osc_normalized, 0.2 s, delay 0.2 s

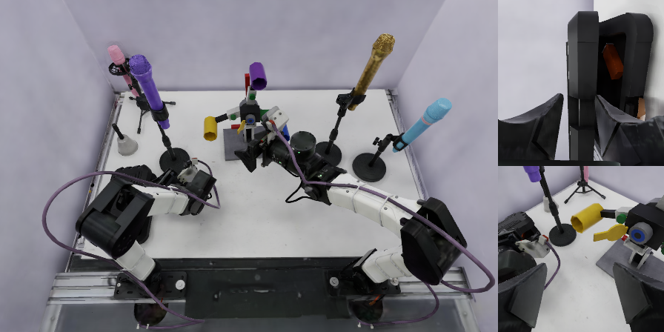R 325 19 260, 63 77 -12, 76 -64 -11, 80. L 270 335 97, 57 78 -24, 1 -30 -96, 41. Camera -157 12 948, 51 1 -86, -1 -100 -1

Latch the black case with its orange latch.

[0.000, 0.000, 0.000, 0.000, 0.000, 0.000, -0.73, -0.044, -0.123, -0.040, -0.210, 0.083, -0.008, 1.00]
